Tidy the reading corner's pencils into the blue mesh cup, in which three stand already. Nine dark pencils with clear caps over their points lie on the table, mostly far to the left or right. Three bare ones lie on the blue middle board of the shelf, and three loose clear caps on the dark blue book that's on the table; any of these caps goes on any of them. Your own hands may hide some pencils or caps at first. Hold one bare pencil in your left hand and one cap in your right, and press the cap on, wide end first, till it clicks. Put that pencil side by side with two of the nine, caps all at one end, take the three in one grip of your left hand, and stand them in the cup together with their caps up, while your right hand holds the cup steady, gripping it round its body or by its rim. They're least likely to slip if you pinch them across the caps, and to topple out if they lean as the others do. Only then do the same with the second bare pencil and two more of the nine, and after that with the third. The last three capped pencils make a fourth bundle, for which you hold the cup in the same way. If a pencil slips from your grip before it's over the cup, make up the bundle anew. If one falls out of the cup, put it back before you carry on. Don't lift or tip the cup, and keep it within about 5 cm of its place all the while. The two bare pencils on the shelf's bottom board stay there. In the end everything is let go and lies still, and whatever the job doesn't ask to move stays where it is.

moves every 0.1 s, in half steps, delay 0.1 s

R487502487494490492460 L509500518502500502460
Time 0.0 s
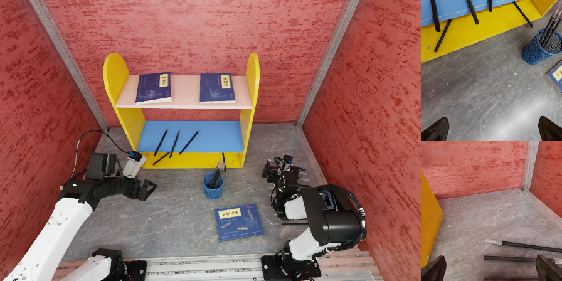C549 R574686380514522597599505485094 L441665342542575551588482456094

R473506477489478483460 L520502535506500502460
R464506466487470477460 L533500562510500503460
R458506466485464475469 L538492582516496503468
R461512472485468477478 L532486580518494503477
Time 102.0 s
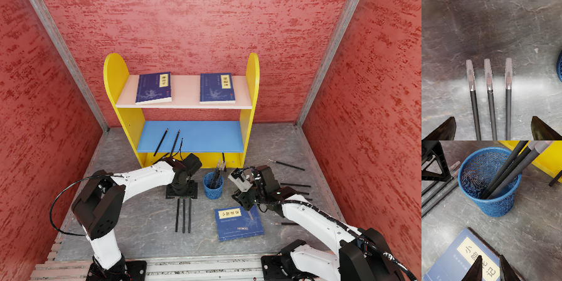C549 R523692344440572534562515577019 L471703347500599511600500502079

R484482533539446530500 L498502492494496502500
R482480531537452528500 L498502494494496502500
R484484529533456526500 L498502494494498502500
R489482527529464524500 L500502496
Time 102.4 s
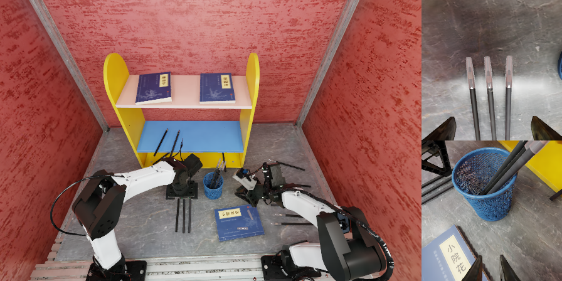C549 R526696349428563527544513589019 L471703346499599510600500503079

R477476523529468522500
R471472523527472521500
R469470522525476519500
R471474523521478519500
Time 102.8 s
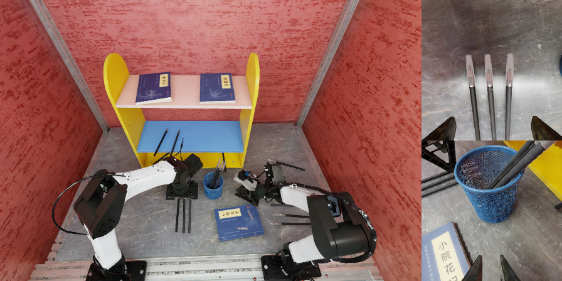C549 R525699350421558522533509594019 L471703345499600508600501504079

R471474523519480517500
R473474523517482517500
R475470523517484515500
R477466521515488515500
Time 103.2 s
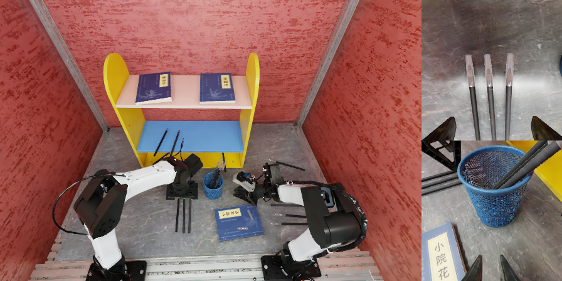C549 R524701351418554519527506596019 L471703345499600508600501504079

R479464519513490513500
R483466517511492513500
R483468515509492511500
R483468513507492510500
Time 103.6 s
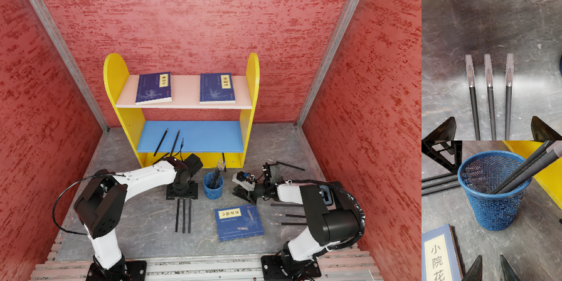C549 R523700352417552520525503597019 L471703345499600508600501504079

R485474511506494508500
R492484506504496506500
R496494500
hold
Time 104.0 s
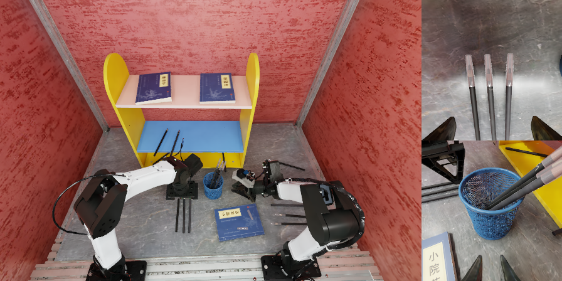C549 R521697354415548520523501597019 L471703345499600508600501504079

hold
hold
hold
R500502500500500500540 L499512516496498500500
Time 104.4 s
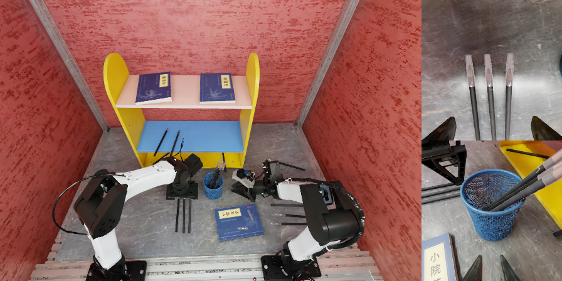C549 R521697353414548519522501597019 L471703345499600508600501504079

R500502500500500500540 L496524530492498500500
R500502500500500500540 L494538544486496499500
R500500500500500500535 L488546547482496499500
R486508505502500504526 L490540534484500499500
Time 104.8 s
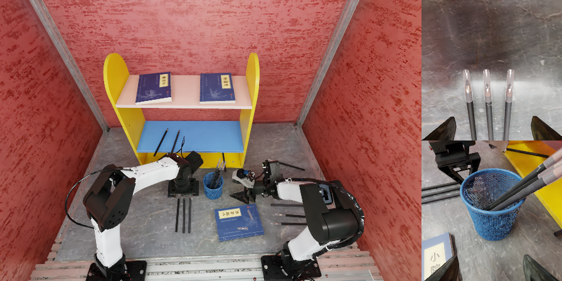C549 R521697353414548519522502597067 L471707349498600505600501506079

R474516509501500510509 L493534516488502499500
R455524512503500516500 L496528500492504500500
R451526512503502520500 L498524496
R457516510503504518500 L498520500
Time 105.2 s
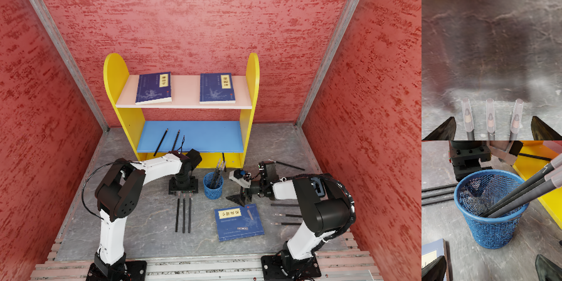C549 R518699355413545518521501598093 L470713354498600499600502508079

R463502516507504522500 L496514500
R467490518511506527500 L494512498
R471492513509504526500 L494510496
R480490505507504520500 L492510494
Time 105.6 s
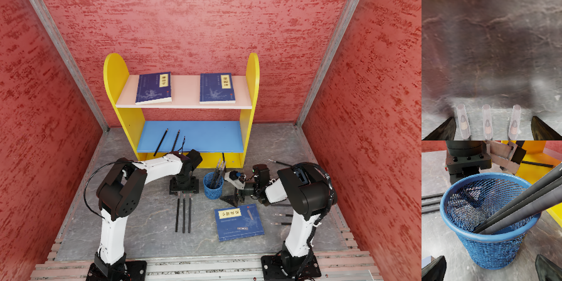C549 R510704357408535519521502598093 L471714355498600499600502507079

R482482507507504518500 L492510494
R484480507507504518500 L492510494
R484490503505502518500 L490510491
R484492501503502516500 L492508492
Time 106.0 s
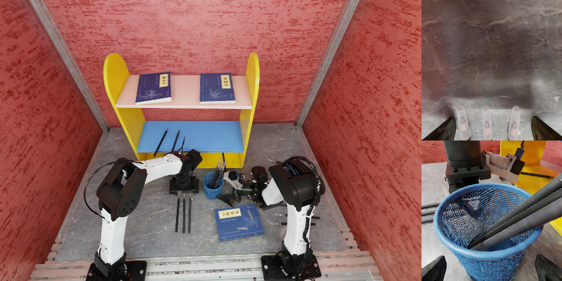C549 R507703358406527520521501598093 L471715355499600500600501507079

R484490501505504516500 L494506492
R488486501505504512500 L494506492
R494486502504504508500 L494506492
R500486504504504506500 L494506492
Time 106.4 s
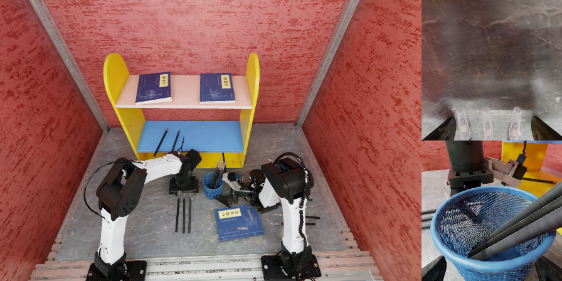C549 R504704358404520520520502598093 L471715355500600499600500507079

R502492502502504504500 L494506492
R502496502 L494506492
L494506492
L494506492
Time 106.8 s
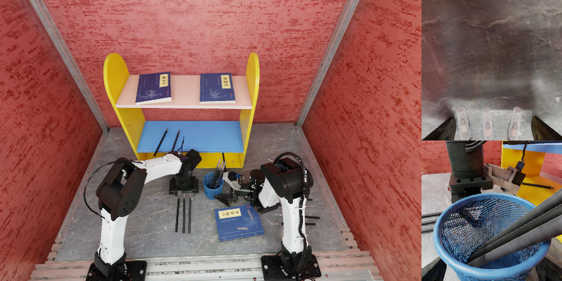C549 R504702358404518520520501598093 L471715355500600499600500507079

R504502500 L494506492
R504504500 L494506492
R504504502 L494506492
R502504504 L494506492
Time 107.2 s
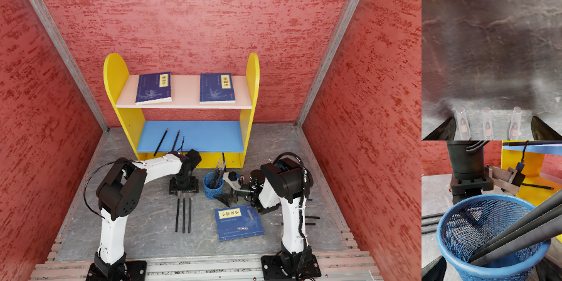C549 R504702358404517520521501598093 L471715355500600499600500507079

R502502504 L494506492
L494506492
L494506492
L494506492
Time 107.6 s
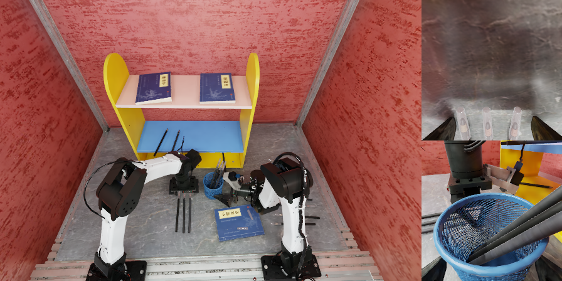C549 R504702358404518521522501598093 L471715355500600499600500507079

L494506492
R500500500500500500495 L494504492498502502495
R500500500500500500495 L494502492498502502495
R500500500500500500491 L494502492498500502491
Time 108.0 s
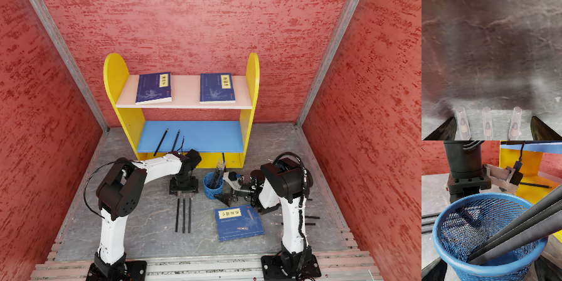C549 R504702358404518521522501598090 L471715355500600499600500507076

R500500500500500500491 L496502492498500502491
R500500500500500500491 L494502492498500502491
R500500498500500500491 L496502492498500502491
R500500498500500500491 L496502492498500502491
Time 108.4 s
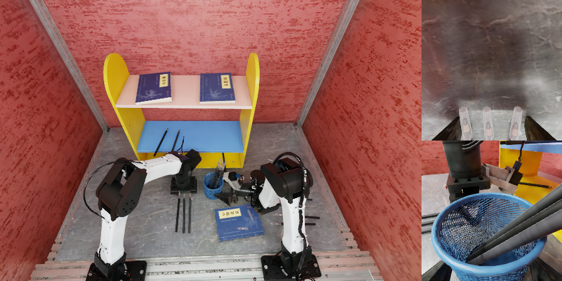C549 R505702358404518522522501597080 L470715355500600499600500506064

R500500498500500500495 L496502492498500502491
R500500498500500500495 L496502494498500502491
R500500498500500500495 L496502494498500502491
R500500500500500500506 L496502494498500502491
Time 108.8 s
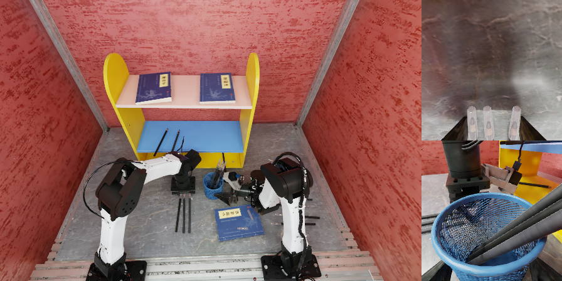C549 R505702358404518522522501597080 L470715355500600499600500506052

L496502494498500502491
L496502494498500502491
L498502496498500502491
L498502496500500502491
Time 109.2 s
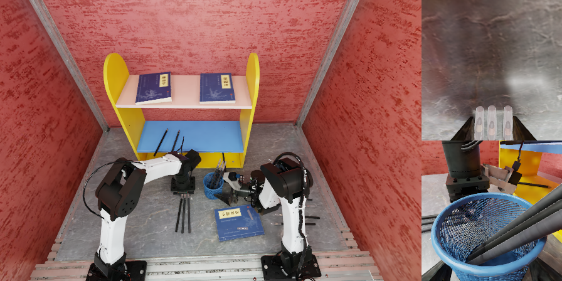C549 R505702358404518522523501597080 L470715355500600499600500506038

L498502496500500502491
L498502496500500502491
L496502498500500502491
L496502498500500502491
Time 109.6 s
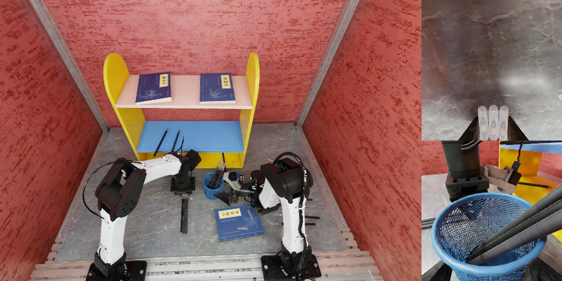C549 R505702358404518522523501597080 L470715355500600499600500506029

L496502498500500502491
L498502498500500502495
L496502498500500502495
L496494498498500502495
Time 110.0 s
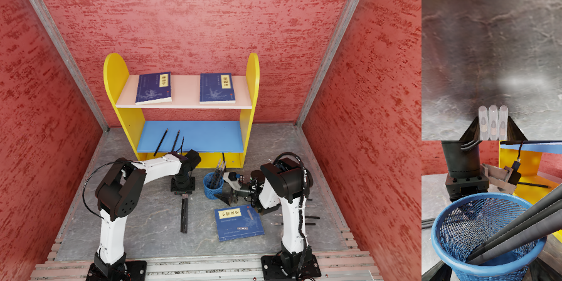C549 R505702358404518522523501597080 L470715355500600499600500506028

L496484498496500502506
L498474498494500502500
L498462498492500502500
L502448502
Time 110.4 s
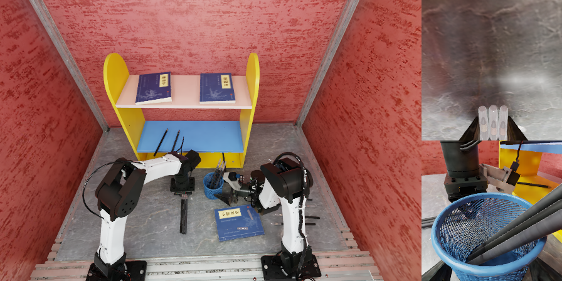C549 R505702358404518522523501597080 L469715353498600496600502506028

L509436514502500496500
L513426519508500494500
L515416519510500493500
L521408523516502491500
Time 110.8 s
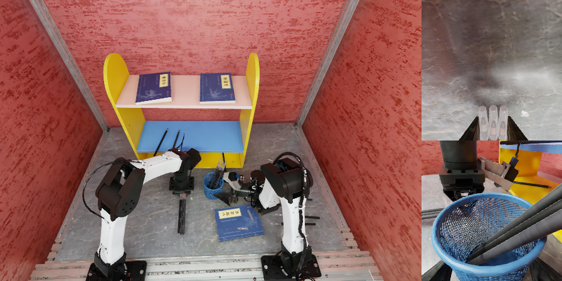C549 R505702358404518522523501597080 L468711352495600492600505506028

L529400526523504489500
L535398530531508488500
L541398530535512486500
L548394535539514484500
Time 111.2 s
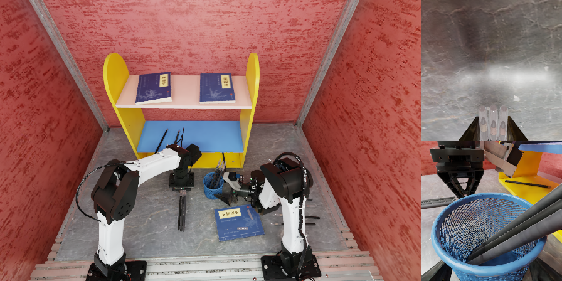C549 R505702358404518522523501597080 L469704353496600496600504505028

L552390541543516484500
L558384547547516482500
L562380549549518480500
L563374551551518479500
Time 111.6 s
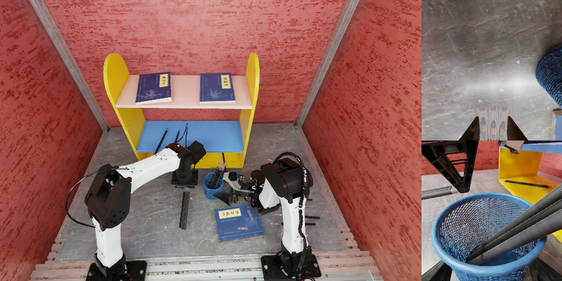C549 R505702358404518522523501597080 L475695354499600509600501496028

L563370551553518479500
L567362554555520477500
L571354554559522475500
L558376549549516478500
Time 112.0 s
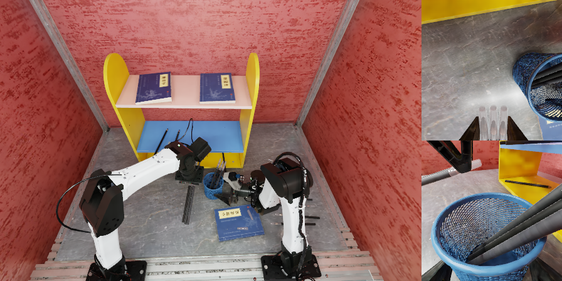C549 R505702358404518522523501597080 L482685356505597524599499486028

L560366549551518477500
L567352552557520475500
L558364547551516475500
L566346547555518473500
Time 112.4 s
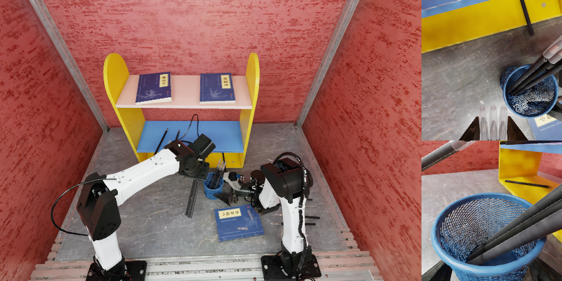C549 R505702358404518522523501597080 L488676359511592537597498476028

L550368543545512474500
L560352545553516473500
L548368539545512474500
L560348541554516471500
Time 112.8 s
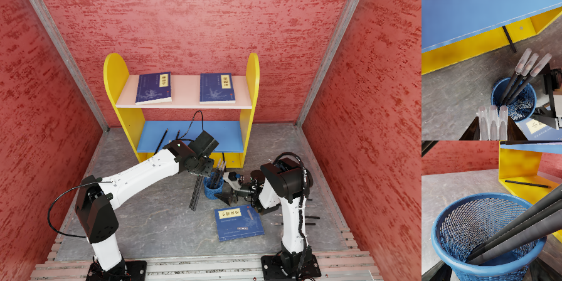C549 R505702358404518522523501597080 L493669362517587547595499468028

L550358539548512470500
L560338541556516469500
L550350537548512470500
L540362532541508472500
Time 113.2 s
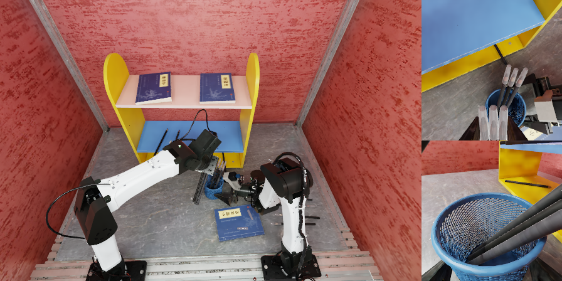C549 R505702358404518522523501597080 L499664365523581555592500461028

L542372538544510470500
L546380544548514468500
L550382549552516469500
L542390540546512470500
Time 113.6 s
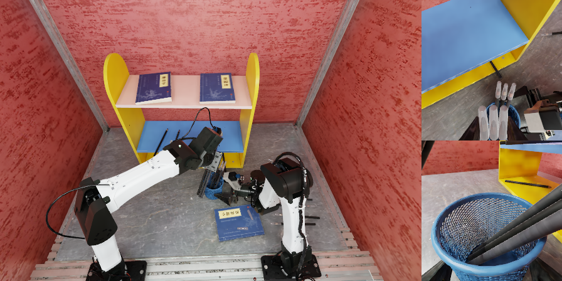C549 R505702358404518522523501597080 L503659368529574561590501456028

L538396536541510472500
L534398536540510470500
L530406534537508472500
L530408532535508472500
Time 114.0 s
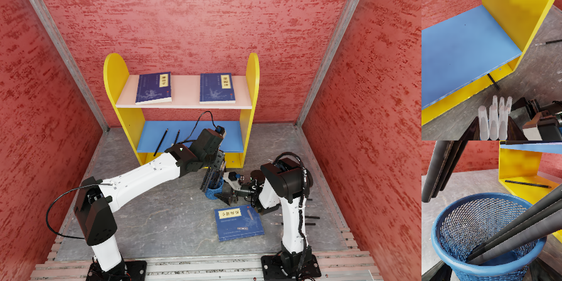C549 R505702358404518522523501597080 L506659371534568565587503451028

L528404532535508472500
L528402533535508472500
L526406533533508472500
L523404529531506474500
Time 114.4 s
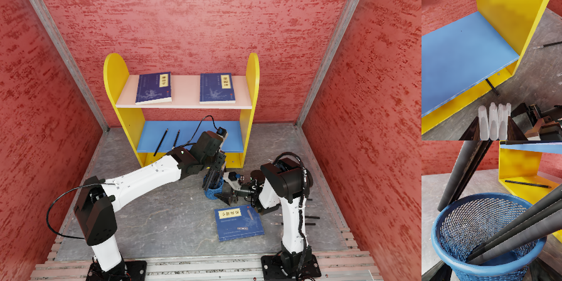C549 R505702358404518522523501597080 L508660372538564567585504448028

L519402529529504473500
L517400527527502473500
L515400527527500473500
L515400527527500473500
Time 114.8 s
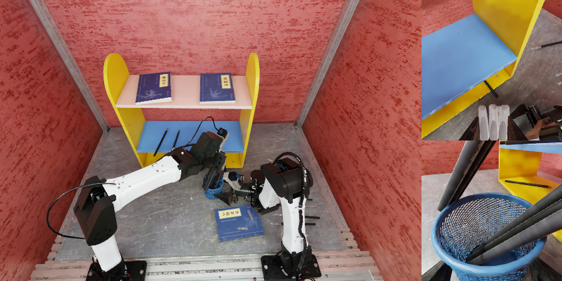C549 R505702358404518522523501597080 L509661373539563567584504446028

L515398527527500473500
L515402525525500475500
L515408521523500475500
L515426515519500481500
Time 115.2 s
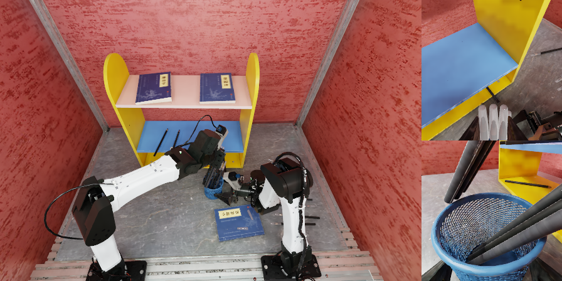C549 R505702358404518522523501597080 L509656375542558570585504447028

L514448509513500487500
L510472505506500492500
L506492498
L502504496
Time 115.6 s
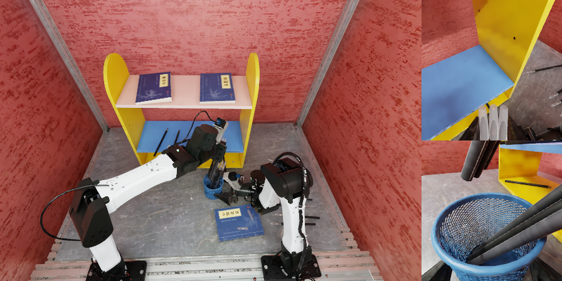C549 R505702358404518522523501597080 L511648377546549574585501447028

L502506496
L500506498
L498506498
L498506498
L498506498
L498506498
L498506498
L498506498
L498504500
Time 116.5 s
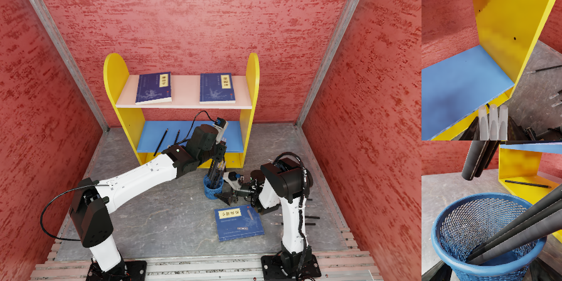C549 R505702358404518522523501597080 L511648377545549574585501447028

hold
hold
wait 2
L504516502506500496500
L506532506512500491500
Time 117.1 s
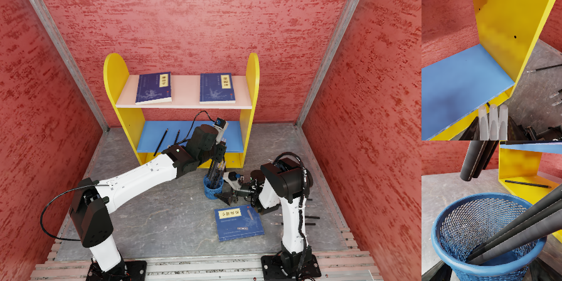C549 R505702358404518522523501597080 L511648377545550574585501447028

L504554504512500493500
L502566504510500495500
L500552500508502494500
L498544498508502494500
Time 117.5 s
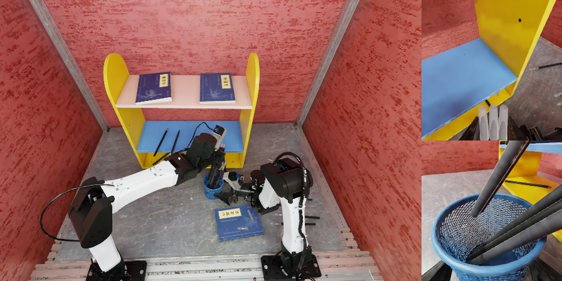C549 R505702358404518522523501597080 L510657377546548575585501448028

L496544494508502496500
L495544490506502496500
L496528494506502496500
L494524492506502496500
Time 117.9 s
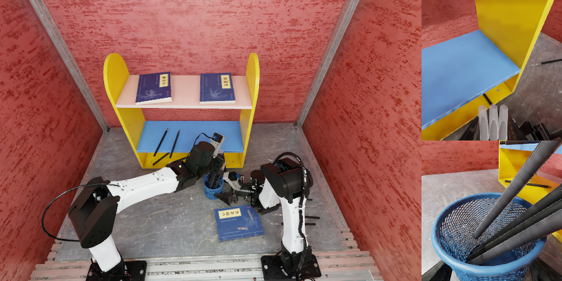C549 R505702358404518522523501597080 L509665376546547576585501448028

L496520492506502496500
L493526490
L494522492
L496518492
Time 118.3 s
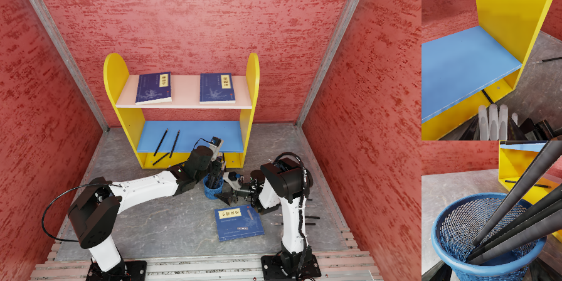C549 R505702358404518522523501597080 L508668375546546576585500448028

L496518492
L495522490
L495524490
L495524490
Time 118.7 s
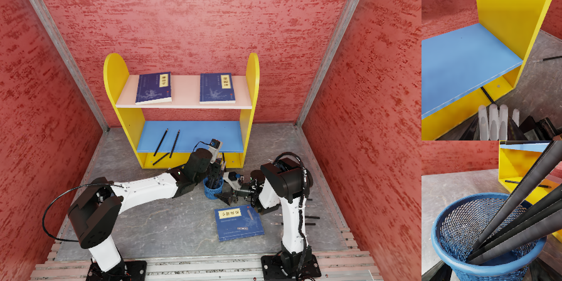C549 R505702358404518522523501597080 L508670374547545576585500448028

L496516492
L496514492
L498514492
L498514492
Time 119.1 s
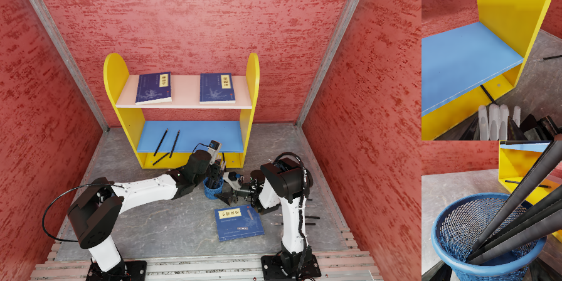C549 R505702358404518522523501597080 L507671374547545576585500448028

L498514492
L498514492
L500512494
L500506496
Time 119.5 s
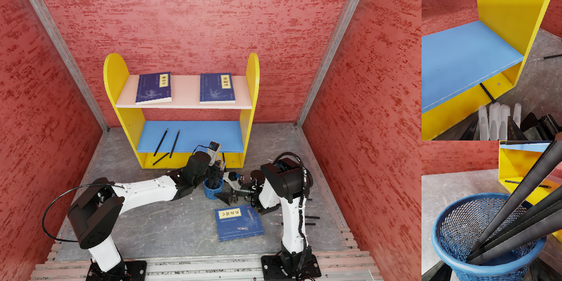C549 R505702358404518522523501597080 L507672373547544577585500448028

L500504498
hold
hold
hold
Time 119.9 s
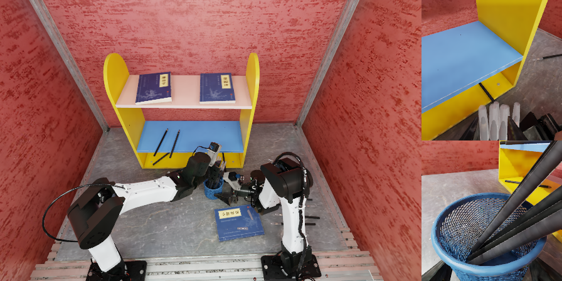C549 R505702358404518522523501597080 L507672373547543577585500447028

L500504500500500502514
L500504500500500502514
L500502500500500502509
hold
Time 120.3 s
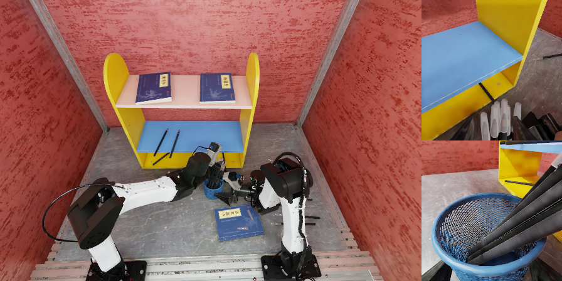C549 R505702358404518522523501597080 L507672373547543577585501447041

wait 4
L489488485
L480474469
L454458454492490502500
L433444448486482503500
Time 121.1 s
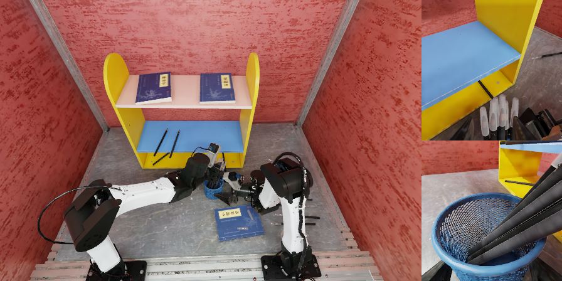C549 R505702358404518522523501597080 L506672371548544576585501447041

L413466476480474507500
L402502501475472511500
L411528517473474513500
L408532529473474511500
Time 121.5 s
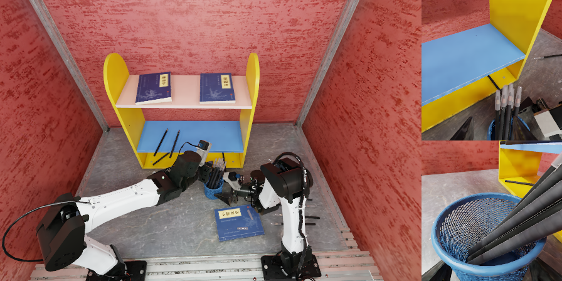C549 R505702358404518522523501597080 L495663366540548578589500454041

L410516529476474507500
L420500528482478503500
L422492528482480501500
L420494528482480501500
